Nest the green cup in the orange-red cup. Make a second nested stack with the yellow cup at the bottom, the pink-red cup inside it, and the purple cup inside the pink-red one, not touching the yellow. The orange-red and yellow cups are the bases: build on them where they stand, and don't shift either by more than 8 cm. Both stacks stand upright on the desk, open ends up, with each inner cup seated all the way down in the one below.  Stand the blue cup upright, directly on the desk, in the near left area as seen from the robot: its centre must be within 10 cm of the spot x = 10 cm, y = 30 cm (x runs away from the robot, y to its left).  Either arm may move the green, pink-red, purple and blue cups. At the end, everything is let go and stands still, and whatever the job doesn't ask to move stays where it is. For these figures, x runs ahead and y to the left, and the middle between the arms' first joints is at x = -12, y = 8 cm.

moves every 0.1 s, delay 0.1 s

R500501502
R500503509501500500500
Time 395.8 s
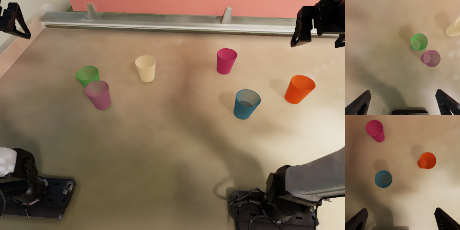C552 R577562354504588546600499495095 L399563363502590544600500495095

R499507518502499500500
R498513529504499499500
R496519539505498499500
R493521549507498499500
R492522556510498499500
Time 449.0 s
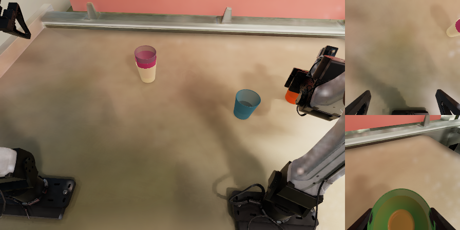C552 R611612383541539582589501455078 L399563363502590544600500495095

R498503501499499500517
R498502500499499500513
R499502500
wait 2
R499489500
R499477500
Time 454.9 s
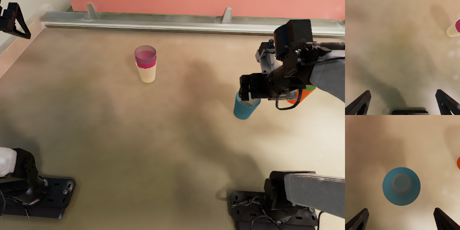C552 R558604356498586550600501504092 L399563363502590544600500495095

hold
R500509506
R499518511
R499525516
R498526520
R498521522504500501500
R498517522505500501500
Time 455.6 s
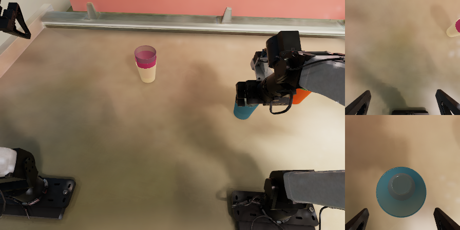C552 R558614358498588547600501503092 L399563363502590544600500495095

R499512521505500501500
R499510519505500501500
R499506516504500501500
R499505512504500501500
R499502510503500501500
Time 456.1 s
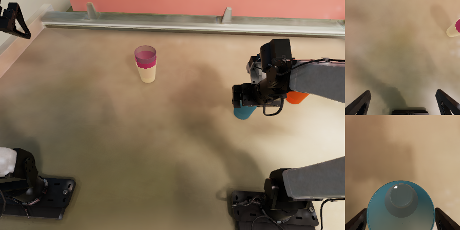C552 R558620363498587549600501503092 L399563363502590544600500495095

R499501507
R500500506
R500499504
R500500504
R500500504
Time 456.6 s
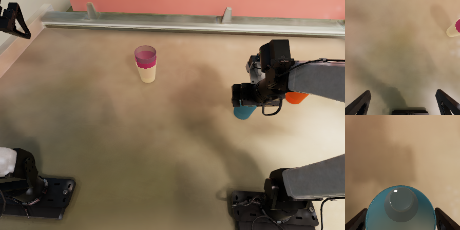C552 R558620364498587550600501503092 L399563363502590544600500495095

R500500503501500500477
R499499502501500500477
R499499502501500500486
R500499501500500500493
R500499501500500500493
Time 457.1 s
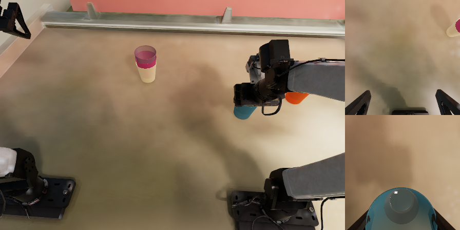C552 R558621364498586550600501504078 L399563363502590544600500495095

R500499501500500500493
R500491501
R500482501
R500468501
R500455502
R500461502
R500473499
R500489495
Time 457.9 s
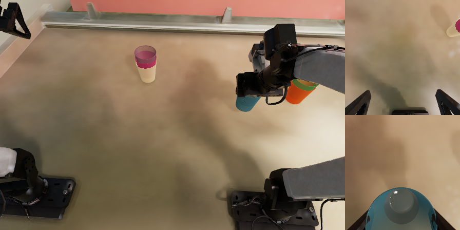C552 R558611366498586551600501504078 L399563363502590544600500495095

R500494495
R500492499
R500491500
R500490502
R500490503503500500490
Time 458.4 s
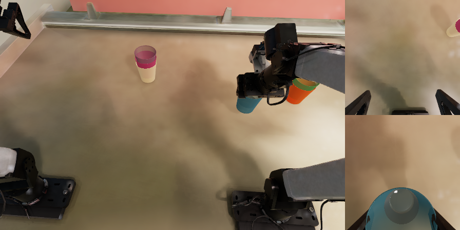C552 R558611364498588548600501504078 L399563363502590544600500495095

R500492503
R500497501
hold
hold
hold
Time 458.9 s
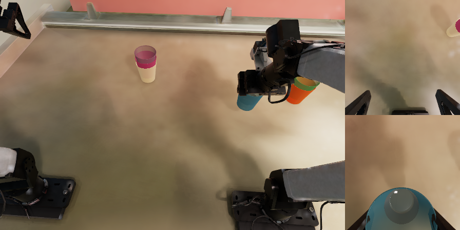C552 R558609365498586550600501504078 L399563363502590544600500495095

R496500503500499500490
R483496509500495500490
R465492518500489500490
R441489526500482500490
R420490527499477500490
R401493522498473500490
R384495513498470499490
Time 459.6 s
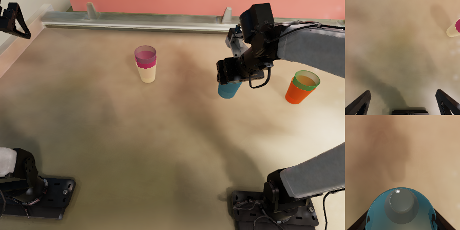C552 R533603376485585550596500529078 L399563363502590544600500495095

R371500500498468499490
R363506483497467499490
R362512465497468498490
R367517448497469497490
R379522435497471497490
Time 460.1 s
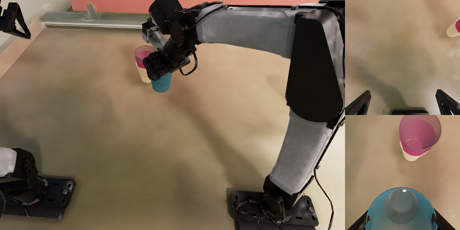C552 R474601372462584538571500570078 L399563363502590544600500495095

R397525430497474497490
R419526433497479496490
R442524444498484496490
R465520462498490496490
R486517482498496497490
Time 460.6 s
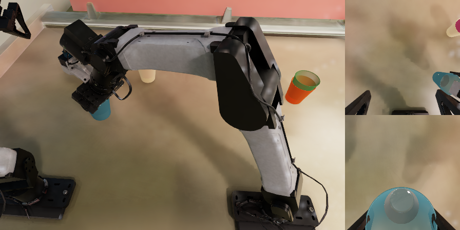C552 R437605346452585524545500589078 L399563363502590544600500495095

R498514496498499497490
R502513503498501497490
R502513503499501497490
R502513503499501497490
R501513503
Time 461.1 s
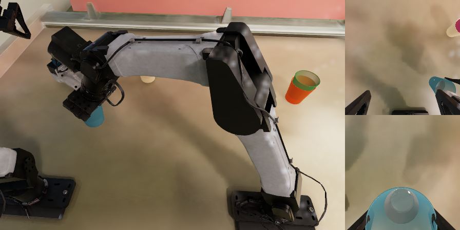C552 R436606345453585523543500590078 L399563363502590544600500495095

R501512503
R501509502
R501504501
hold
hold
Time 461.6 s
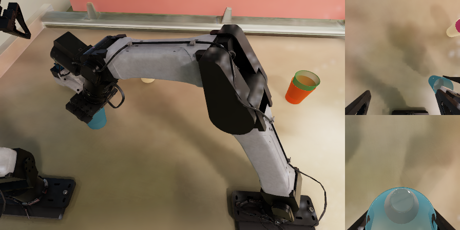C552 R437609345455587522544500590078 L399563363502590544600500495095

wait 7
R501509499
R501519499
R502526499
R503528499
R500522500
R498519501
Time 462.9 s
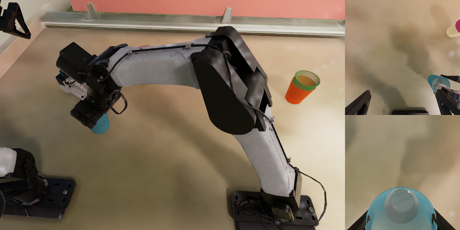C552 R438616345455587521544500590078 L399563363502590544600500495095

R498517501
R500517500
R501516499
R502515499
R502514499
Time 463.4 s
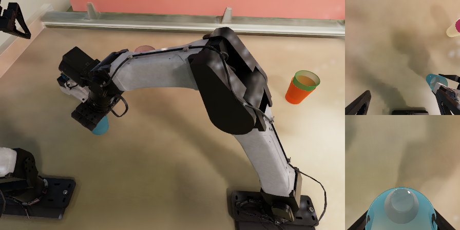C552 R437617345453585523544500590078 L399563363502590544600500495095

R503514498
R503513498
R502509499
R500503500499500500518
R501502500499500500518
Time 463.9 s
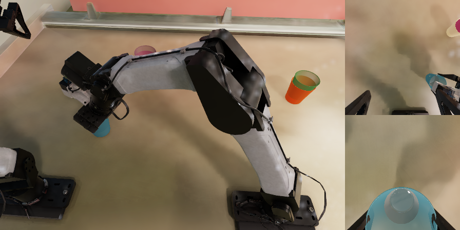C552 R437620345454586522544500590079 L399563363502590544600500495095

R501502499499500499513
R503503499
R503503499
R503503499
R503489499
R503475499
